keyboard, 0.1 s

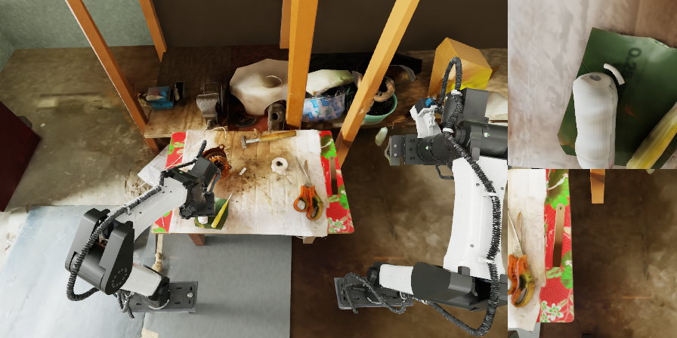R 371 594 399, -1 87 50, 100 1 0, 94. L -183 854 353, -2 99 12, 100 1 9, 54. Camera 916, -1 86 51, 100 2 0

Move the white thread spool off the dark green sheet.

L> d1 f7 w1 x1
